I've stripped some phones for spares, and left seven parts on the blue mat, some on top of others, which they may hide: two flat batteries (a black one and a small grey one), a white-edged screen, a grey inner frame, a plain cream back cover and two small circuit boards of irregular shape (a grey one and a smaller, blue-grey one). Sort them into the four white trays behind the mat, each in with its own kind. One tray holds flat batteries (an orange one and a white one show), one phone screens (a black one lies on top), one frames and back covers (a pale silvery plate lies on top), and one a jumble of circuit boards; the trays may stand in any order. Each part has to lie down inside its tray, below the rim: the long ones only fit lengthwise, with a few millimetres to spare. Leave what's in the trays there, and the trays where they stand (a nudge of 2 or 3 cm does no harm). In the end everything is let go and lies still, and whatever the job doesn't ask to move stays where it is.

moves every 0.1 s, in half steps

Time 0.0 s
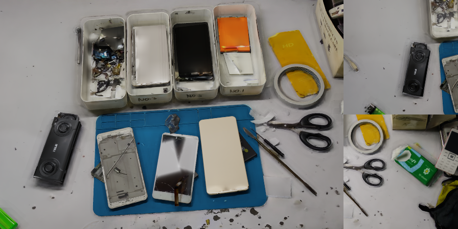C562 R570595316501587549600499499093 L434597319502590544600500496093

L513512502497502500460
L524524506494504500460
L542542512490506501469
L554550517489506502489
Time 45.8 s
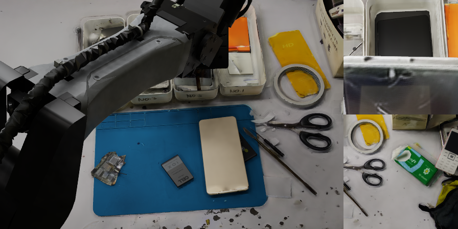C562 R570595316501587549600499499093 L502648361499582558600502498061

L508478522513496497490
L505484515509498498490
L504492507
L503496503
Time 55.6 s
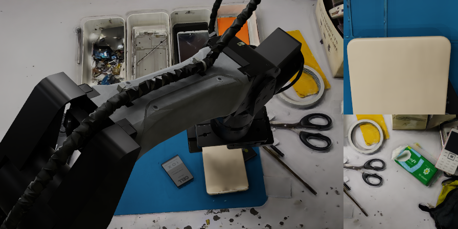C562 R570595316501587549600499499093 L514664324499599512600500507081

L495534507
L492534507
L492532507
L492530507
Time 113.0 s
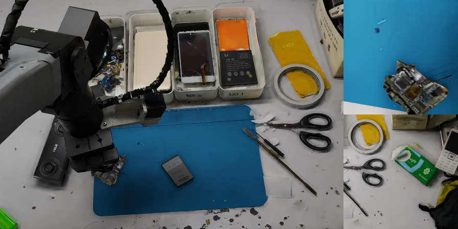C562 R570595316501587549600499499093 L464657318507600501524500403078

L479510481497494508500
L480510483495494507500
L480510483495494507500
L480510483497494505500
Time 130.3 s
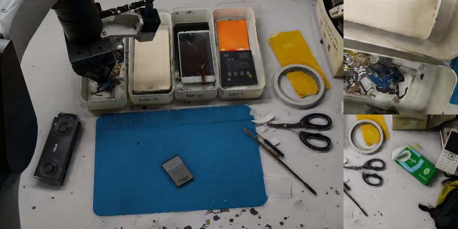C562 R570595316501587549600499499093 L461652354504600500524499403058

L501494502
hold
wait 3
L501512510
L502522517500504500490
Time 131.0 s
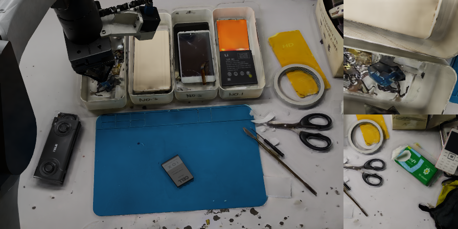C562 R570595316501587549600499499093 L461651354504600501524500403058

L500544524
L499564527498506501490
L498574523496506501490
L497580515493504501490
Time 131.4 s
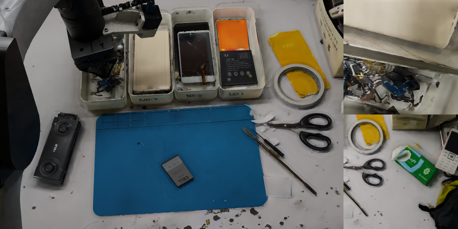C562 R570595316501587549600499499093 L462654358504600503523502403058

L497574508494502500490
L494570502494502500490
L495570497493502501490
L495562494491502502490
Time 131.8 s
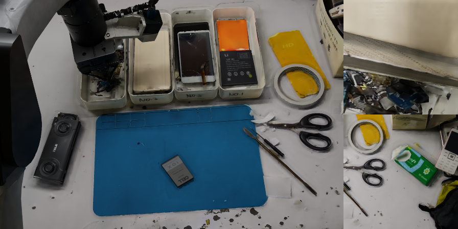C562 R570595316501587549600499499093 L462658359505600505523503403058

L496560495491502502490
L496564493490502501490
L494568490489502502490
L495566488489502502490
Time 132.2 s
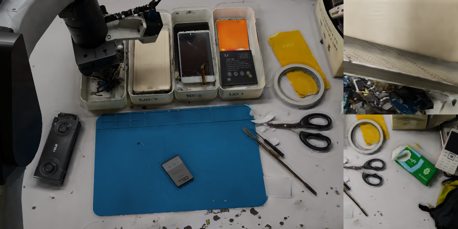C562 R570595316501587549600499499093 L462660359505600505522504403058

L495564488489502502490
L494560490490502501490
L495558488489502502490
L495554488489502502490
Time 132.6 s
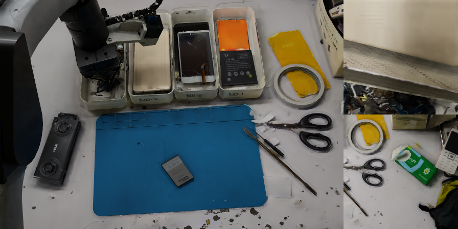C562 R570595316501587549600499499093 L462662360505600505522504403058

L495552488489500502514
L495550488489502502512
L495548488489502502508
L494544487490502501500
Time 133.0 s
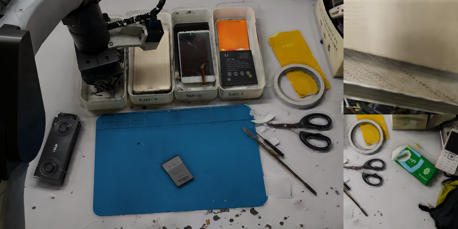C562 R570595316501587549600499499093 L462666359504600502522501402069

L494528490493500501500
L497508497
L500496503
L503496503
L503496503
L501496502
L501496502
L501496502
L501496502
L501496502
L501496502
L501496502
L501496502
L501496502
L501496502
L501482502
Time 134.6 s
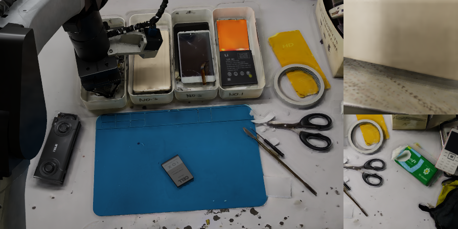C562 R570595316501587549600499499093 L461668358504600500522499402069

L501470502502498499500
L502436499502494496500
L503410492501490492500
L516412463501486489500
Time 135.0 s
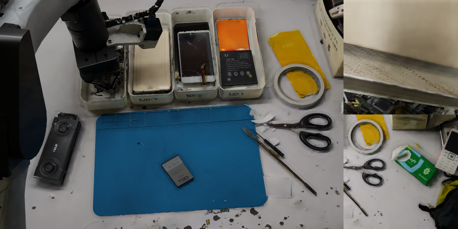C562 R570595316501587549600499499093 L462662359505600501524500403069

L529424436502484487500
L534444420500484487500
L543470418500486487500
L553492423502486487500
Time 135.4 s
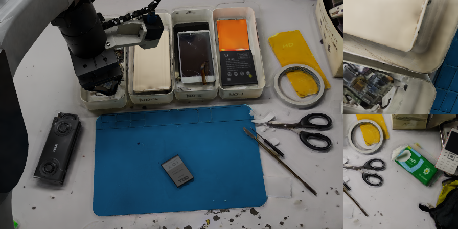C562 R570595316501587549600499499093 L465654348509600502530499405069

L554506419502486487500
L541500449504488489500
L542494456508488488500
L545496451510486487500
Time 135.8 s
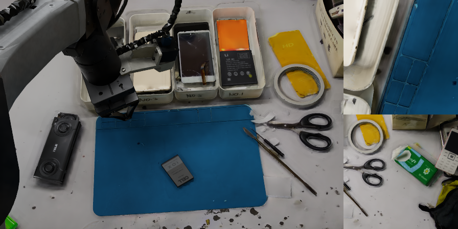C562 R570595316501587549600499499093 L471656338511599502535498406069

L547502428508484488500
L539494448507488489500
L542494454508488488500
L544498449510486487500
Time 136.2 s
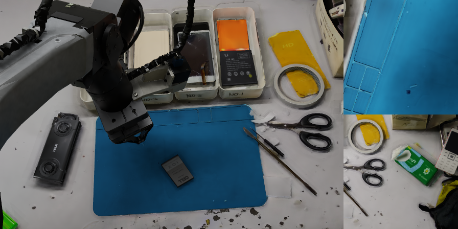C562 R570595316501587549600499499093 L476656328514599505539499408069

L542506432507486489500
L538500446507488489500
L534498463507488489500
L529500470507488489500
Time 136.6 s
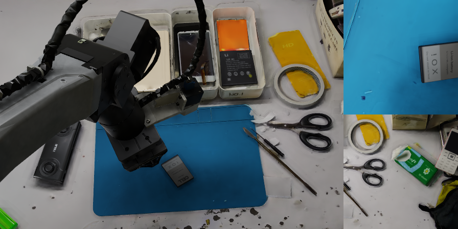C562 R570595316501587549600499499093 L481657318517598507543499409069

L525502465505488490500
L527500467503492492500
L522498473505492493500
L517500480505492493500
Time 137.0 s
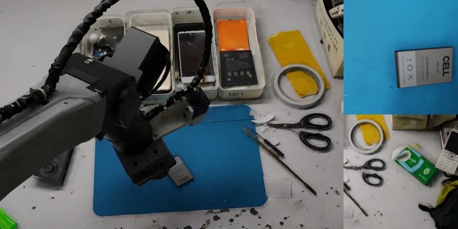C562 R570595316501587549600499499093 L485657314519598508545499411069

L511502480503494495500
L510502481503494495500
L511500482503496495500
L513500481505496496500
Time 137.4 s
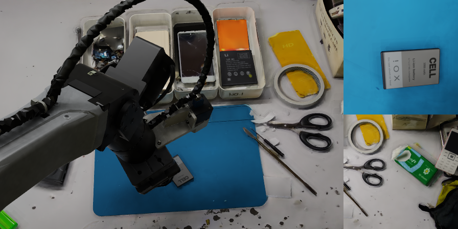C562 R570595316501587549600499499093 L486658311520598509547498412069

L510500487505496496500
L505500490
hold
hold
